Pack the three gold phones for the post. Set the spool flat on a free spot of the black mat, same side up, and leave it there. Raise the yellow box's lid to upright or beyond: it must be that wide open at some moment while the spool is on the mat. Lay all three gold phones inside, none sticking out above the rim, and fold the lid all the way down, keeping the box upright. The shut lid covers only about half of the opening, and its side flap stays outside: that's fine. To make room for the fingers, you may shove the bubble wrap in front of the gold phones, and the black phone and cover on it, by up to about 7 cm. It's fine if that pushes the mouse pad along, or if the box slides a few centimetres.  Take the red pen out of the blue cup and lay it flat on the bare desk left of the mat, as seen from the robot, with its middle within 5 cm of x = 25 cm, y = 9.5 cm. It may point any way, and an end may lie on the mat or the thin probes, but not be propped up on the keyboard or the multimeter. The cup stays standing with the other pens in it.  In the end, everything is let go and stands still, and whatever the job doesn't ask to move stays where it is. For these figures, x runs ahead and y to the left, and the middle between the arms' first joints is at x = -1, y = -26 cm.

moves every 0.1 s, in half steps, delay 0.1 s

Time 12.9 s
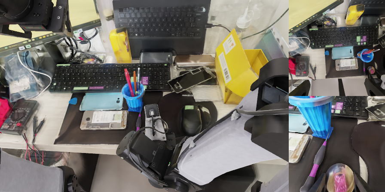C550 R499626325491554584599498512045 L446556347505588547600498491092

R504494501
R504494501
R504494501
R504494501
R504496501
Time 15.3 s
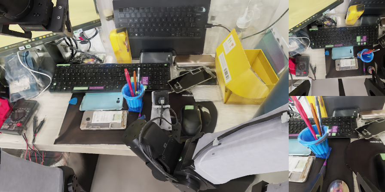C550 R502612330491541591599510505057 L446556347505588547600498491092

R511400560506502513500
R521386577500498506500
R534392581484490497500
R540416571469482487500
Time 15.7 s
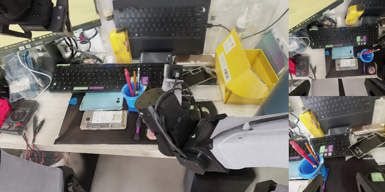C550 R508596341496535594598518497057 L446556347505588547600498491092

R544446553453474484495
R548464539441470487495
R551470528437468493492
R550468524434468498495
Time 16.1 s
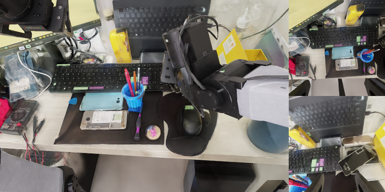C550 R520583354499550587599514493051 L446556347505588547600498491092

R542478518435468500493
R538494513433468500495
R523506499444470501500
R528504497451474505495
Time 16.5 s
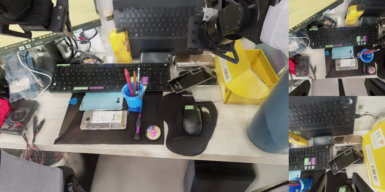C550 R533575362497570572599512493043 L446556347505588547600498491092

R535500499457476510500
R538494507462480512500
R546494513471484515500
R545500511476484518500
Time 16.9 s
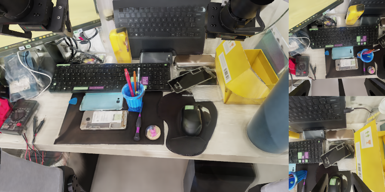C550 R543574364494582557599511493039 L446556347505588547600498491092

R552500513479486521500
R529498512487486519500
R528500514490486520495
R535500516490486522495
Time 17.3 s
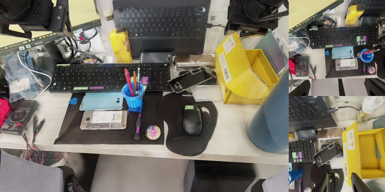C550 R555574366491586550598515491038 L446556347505588547600498491092

R548498525491488524495
R540500521494490521500
R523510514494488521500
R511514509496486520500
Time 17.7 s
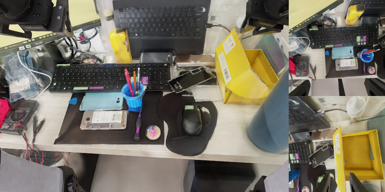C550 R566575369488588546597520488033 L446556347505588547600498491092

R511514515496488520500
R509512514497490518500
R500512513500490515500
R488512510502488514500
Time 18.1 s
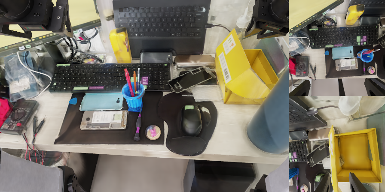C550 R570578370484589543597523488033 L446556347505588547600498491092

R486514509502490514500
R488522508502490514500
R490524509502492512500
R492522513506492511500
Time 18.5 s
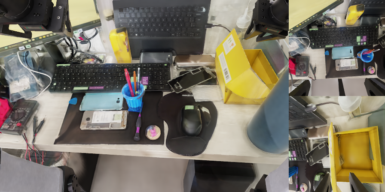C550 R569581369483589541596524489033 L446556347505588547600498491092

R491516518507492510500
R491510518509492510500
R491500518510492512500
R491496518510492512500
